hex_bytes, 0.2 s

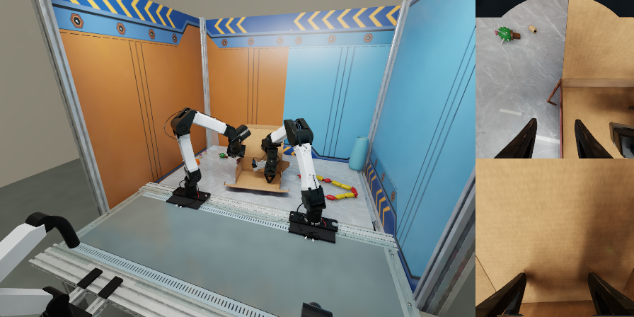R 193 618 1141, -2 100 3, 24 -2 97, 80. L 2 508 1211, 13 78 61, 98 0 -21, 50. Camera 634, 0 39 92, 100 0 0

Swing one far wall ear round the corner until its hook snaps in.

8008008007FE80F80025185B80C8B58157FA7FD792
